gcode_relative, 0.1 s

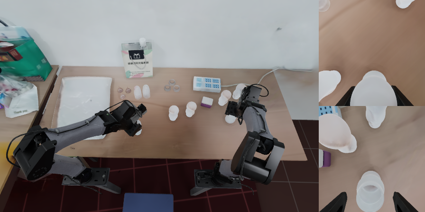R 311 -424 109, 44 -16 -88, -34 -94 0, 70. L 237 84 86, 34 -32 -88, -70 -71 -2, 53. Camera -134 -46 914, 51 1 -86, 2 -100 -1

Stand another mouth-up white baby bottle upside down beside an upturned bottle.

T1 G91 G1 X-0.1 Y0.0 Z-5.4 A0.0 B0.0 C0.0 S69.5
T2 G91 G1 X0.0 Y0.0 Z0.0 A-0.1 B-0.1 C-0.1 S47.5
